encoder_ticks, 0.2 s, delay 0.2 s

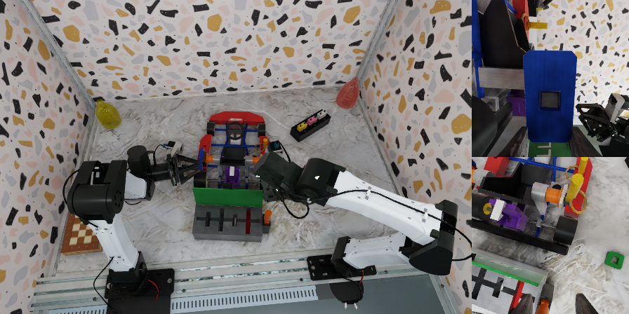R joints 58 70 69 -64 21 44, 196 -104 204, 52 14 -85, 17 -98 -6, 38. L joints -3 111 36 58 80 -75, 326 119 114, 11 -99 -5, 4 -4 100, 36. Camera -157 17 910, 54 -3 -84, -8 -100 -2
2703,2849,2835,1316,2286,2554,38,2014,3316,2460,2704,2954,1190,36

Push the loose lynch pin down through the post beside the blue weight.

2507,2839,2846,1455,2090,2217,38,2014,3317,2460,2704,2954,1191,25
